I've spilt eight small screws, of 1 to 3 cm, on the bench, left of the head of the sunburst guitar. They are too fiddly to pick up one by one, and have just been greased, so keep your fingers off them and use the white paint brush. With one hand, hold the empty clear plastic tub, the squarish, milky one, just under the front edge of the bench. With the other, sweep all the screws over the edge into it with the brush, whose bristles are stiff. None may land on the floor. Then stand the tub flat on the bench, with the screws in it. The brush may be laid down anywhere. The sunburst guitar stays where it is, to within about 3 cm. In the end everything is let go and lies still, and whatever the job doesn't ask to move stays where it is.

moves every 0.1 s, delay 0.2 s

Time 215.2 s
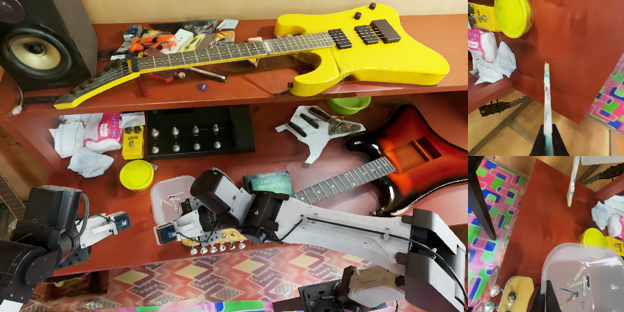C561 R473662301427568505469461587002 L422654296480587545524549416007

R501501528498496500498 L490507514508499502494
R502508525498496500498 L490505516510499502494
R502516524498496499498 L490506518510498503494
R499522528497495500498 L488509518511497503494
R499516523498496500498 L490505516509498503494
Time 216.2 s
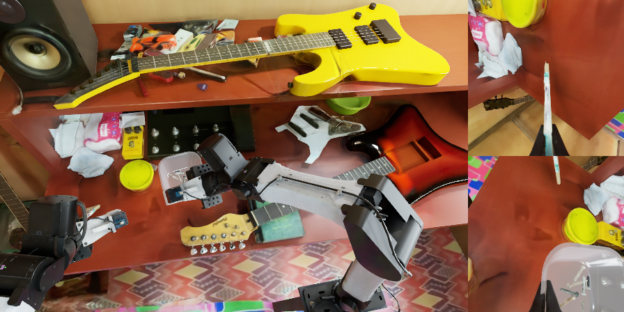C561 R473673324428569503466461586002 L416665300474580554526560424007

R501525503 L494503514510498502494
R500521503499498502498 L495504512509498502494
R501521501498498502498 L495503511508499502494
R502519500498498501498 L495502510508499502494
R503517499497498501498 L496501509507499502494
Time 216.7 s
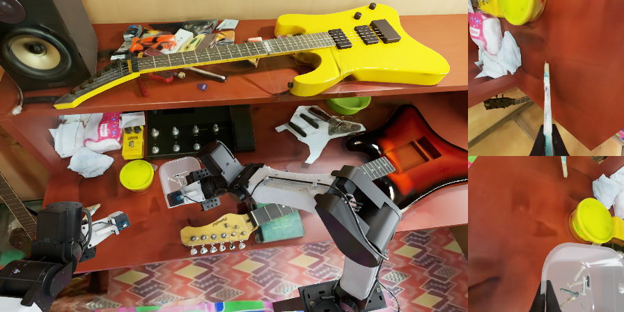C561 R472683326428569502465461585002 L415669302472577557525563427007

R503515499497498501498 L496500509507499502494
R503514499497498501498 L496500508506499502494
R504515498497498500498 L496501507506499501494
R504516497497498500498 L496501507505499501494
R504514497497498500498 L497501506505499501494
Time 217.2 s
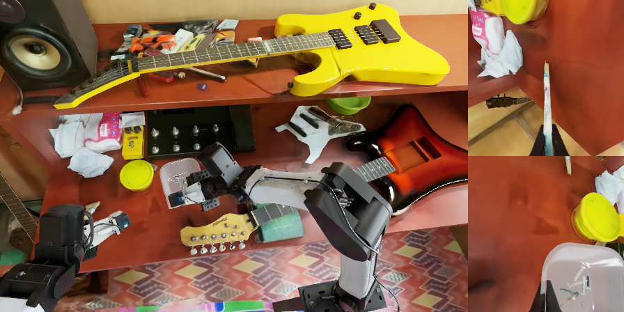C561 R471688327427568502466460585002 L414671303470574560525567430007

R505512496497499499498 L497500506504499501494
R505509496497499499498 L497500505503499501494
R505507496497499500498 L497500504503499501494
R505508496497499499498 L497500504503499501494
R505508496496499499498 L497500504503499501494
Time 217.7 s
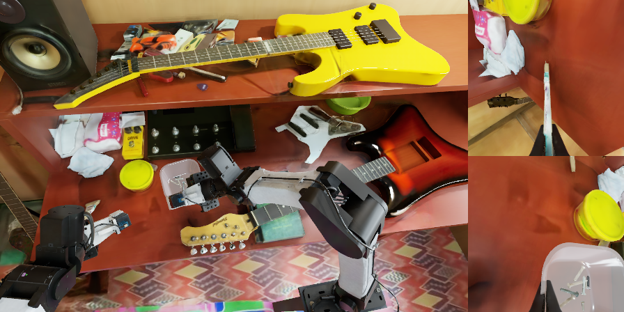C561 R471690327427568502465460585002 L414672303470573561525568431007

R505507496496499499498 L497500504
R505507496496499499498 L497500504
R505507496496499499498 L498499504
R505507496496499499498 L498499504
R505507496496499499498 L498499503
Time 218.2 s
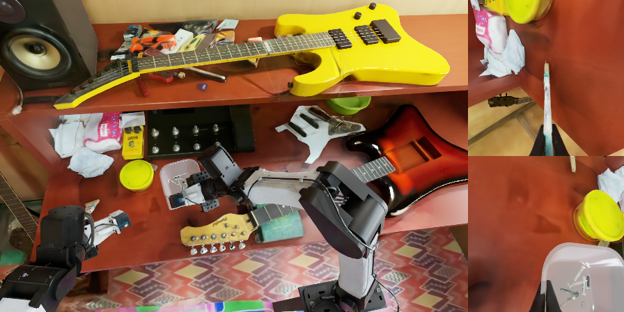C561 R471690327427568502465460585002 L414672304470572562525569432007

R505507496497499499498 L498499503
R504507496497499499498 L498499503
R503505496 L498499503
R502504497 L498499503
R502503498 L498500503
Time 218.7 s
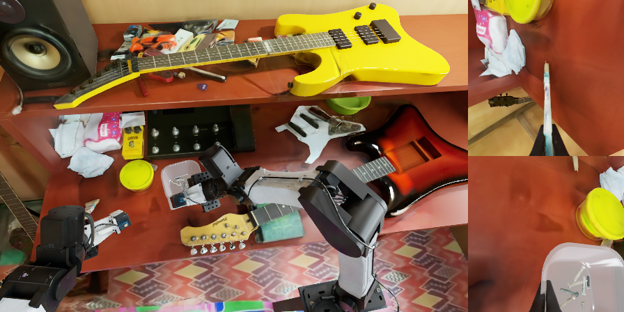C561 R472691327427568501465462585002 L414672304469572562525569432007

R502503498 L499501501
R502503498 L499501501
R502503498
R502503498
R502503498
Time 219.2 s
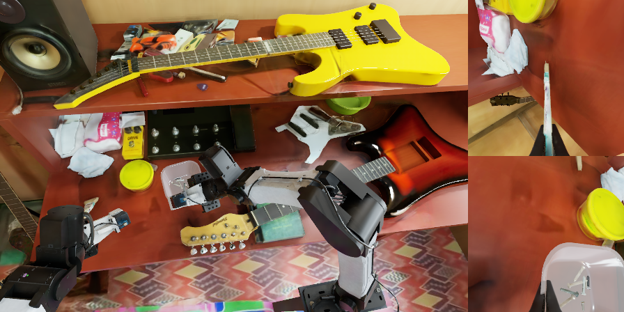C561 R472691327427568500465462586002 L413671304469571563526570434007

R502502498
R502501499
hold
hold
hold
R500500499500500500528 L500500499500500500540
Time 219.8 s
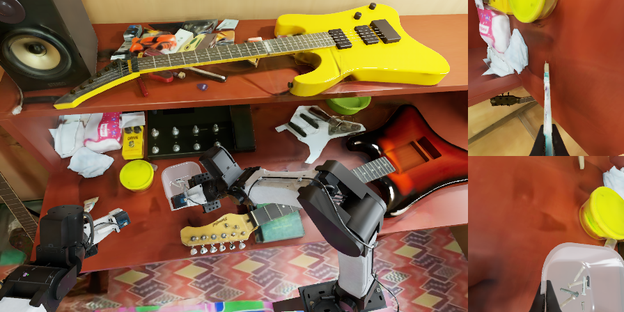C561 R472692327427568499464463586002 L413671305469571563525570433007

R500500499500500500528 L500500499500500500540
R500500500500500500519 L500500499500500500540
L500500500500500500540
L500500500500500500540
L501500500500500500523
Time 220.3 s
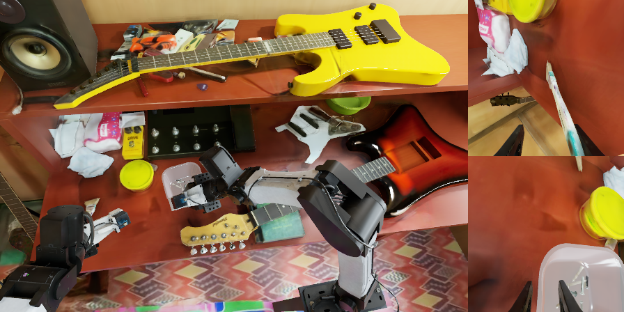C561 R472692326427568499464463586029 L413671304469571563525570433061

L500500500500500500506
hold
hold
hold
hold
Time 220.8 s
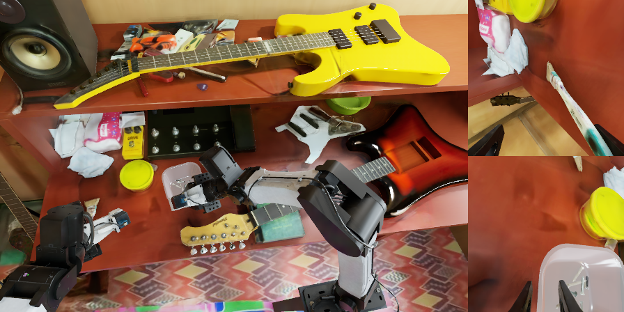C561 R472692326427568499464463586029 L413671305469571563525570433093

L501503498
L501506497
R500498499 L502510496
R501497499 L503511496
R501492497 L504512496
R502488495 L505512495
R503481493 L508509489
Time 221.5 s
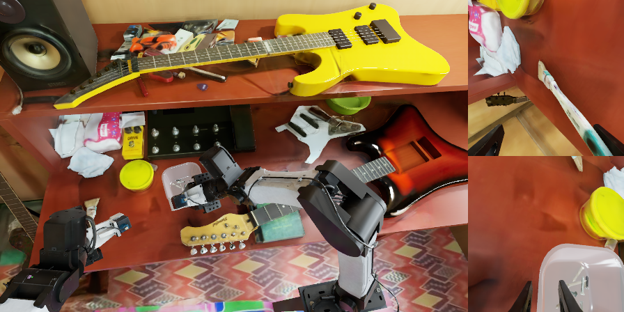C561 R472692326427568499464463586029 L413676302468572561525569432093

R504473493 L511505483503500499500
R507464494 L513501477503499499500
R511460494 L512502471
R517462494 L509496467496497498500
R521466493 L506489465492496498500
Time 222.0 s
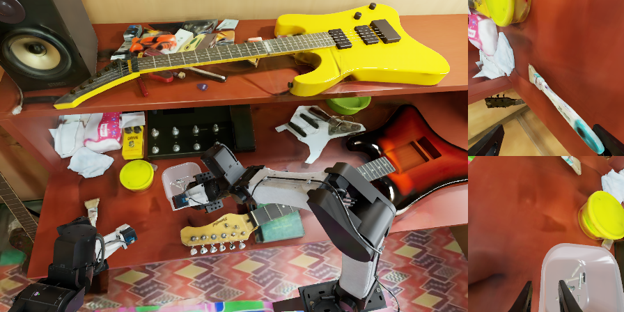C561 R474689325428569499464464586029 L416679298470570565523571434093

R522471494 L502475473488495497500
R521474495 L500462482487496496500
R518477495 L497460487487496496500
R513482494 L498476486487498496500
R511484494 L501484485487500496500
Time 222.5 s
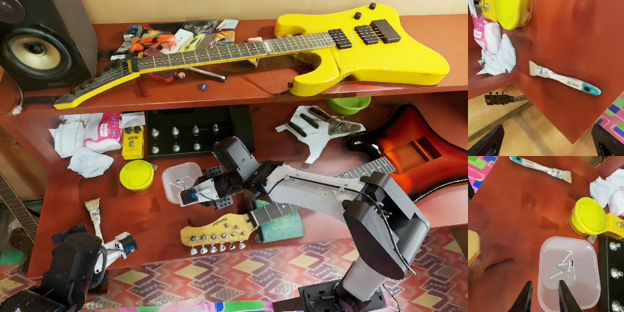C561 R480677324427568500465463586029 L420668291472574561526568431093

R511485494 L503487486488501496500
R510484494 L504483489490502496500
R509483495 L504483492492502497500
R507484495 L503487492492502497500
R506486496 L503489492493502497500
